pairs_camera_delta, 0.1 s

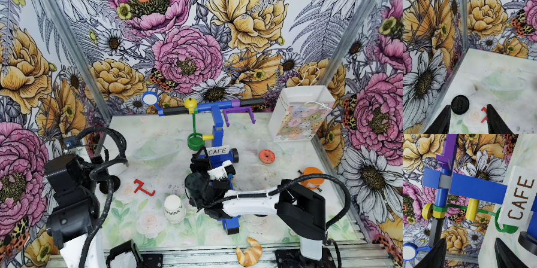R 14 78 774, 13 -74 66, 23 67 70, 58. L -334 79 621, -31 -39 87, 94 -26 22, 44. Camera 860, 0 -64 -77

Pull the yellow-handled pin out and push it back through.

R: position x=-9 y=-1 z=+7 rotation rx=+3.9 ry=-6.4 rz=+11.0 grip=-1 | L: position x=+0 y=+0 z=+0 rotation rx=+0.0 ry=+0.1 rz=+0.1 grip=-1
